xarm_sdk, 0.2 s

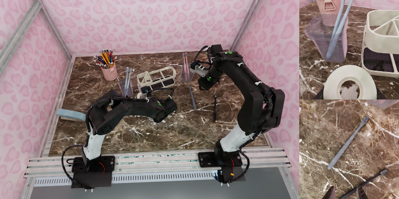R 331 -254 149, 20 12 -97, 63 -77 3, 27. L 317 61 79, 82 42 -39, 44 -90 -3, 53. Camera -176 21 847, 53 0 -85, -4 -100 -2
right.set_servo_cartesian([331.1, -254.1, 148.7, 178.1, -13.4, 39.8])
right.set_gripper_position(249)
left.set_servo_cartesian([317.0, 61.3, 79.3, -175.4, -67.1, 22.0])
left.set_gripper_position(485)

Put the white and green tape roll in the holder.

right.set_servo_cartesian([330.2, -257.7, 158.8, 179.4, -14.8, 37.8])
right.set_gripper_position(258)
left.set_servo_cartesian([335.2, 14.6, 84.8, -180.6, -72.1, 24.4])
left.set_gripper_position(111)
